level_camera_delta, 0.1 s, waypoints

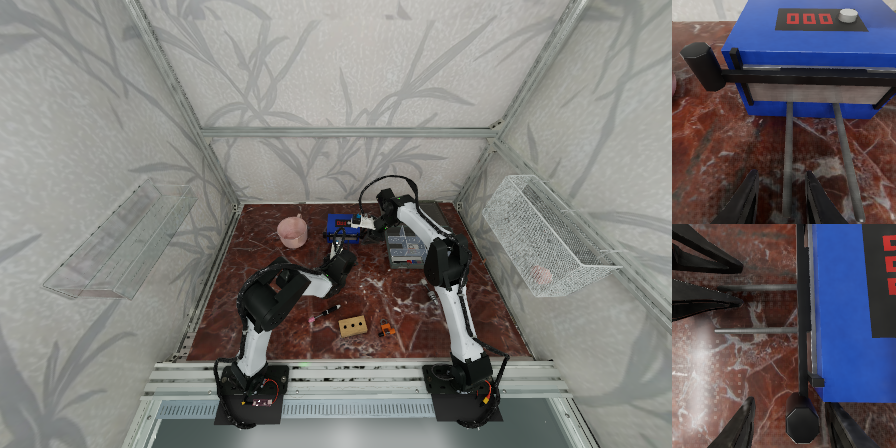R 109 728 520, -57 82 0, 3 2 100, 47. L -3 765 465, 0 49 87, 100 0 -1, 32. Camera 798, -1 77 63, 100 1 0

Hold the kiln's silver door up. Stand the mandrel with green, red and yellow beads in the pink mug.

R498489501503501499499 L503502498499504500499
